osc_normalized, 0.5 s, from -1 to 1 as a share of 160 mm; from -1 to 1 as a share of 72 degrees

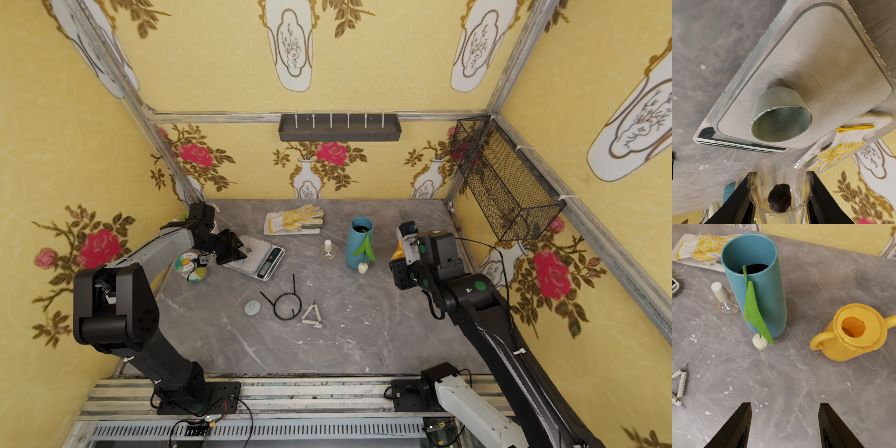R 268 -230 243, 67 19 -72, 27 -96 0, 46. L 403 266 104, 34 -34 -88, 91 36 21, 34. Camera -60 -59 800, 64 0 -77, -1 -100 -1

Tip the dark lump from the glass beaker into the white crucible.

[0.000, 0.000, 0.000, 0.000, 0.000, 0.000, -0.03, -0.015, 0.052, -0.003, -0.160, -0.044, 0.002, 1.00]
